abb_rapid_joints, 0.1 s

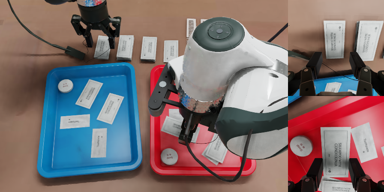R joints 31 15 23 -138 -16 151 1, 280 -112 49, 2 1 -100, 93 -37 2, 46. L joints -17 43 -20 -91 17 132 -39, 578 134 48, 1 0 -100, -9 -100 0, 56. Camera -3 -5 702, 51 1 -86, 0 -100 -1
T_ROB_R: MoveAbsJ [31.0,14.7,23.4,-137.6,-16.5,151.0,0.5], vmax, fine, tool0;
T_ROB_R: g_MoveTo 45.7;
T_ROB_L: MoveAbsJ [-17.2,42.6,-19.8,-91.4,17.3,131.8,-39.4], vmax, fine, tool0;
T_ROB_L: g_MoveTo 56.4;

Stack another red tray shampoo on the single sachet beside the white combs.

T_ROB_R: MoveAbsJ [29.0,18.4,20.7,-128.3,-13.1,144.3,8.0], vmax, fine, tool0;
T_ROB_R: g_MoveTo 36.2;
T_ROB_L: MoveAbsJ [-14.0,34.2,-23.2,-104.6,17.0,135.2,-35.5], vmax, fine, tool0;
T_ROB_L: g_MoveTo 56.1;
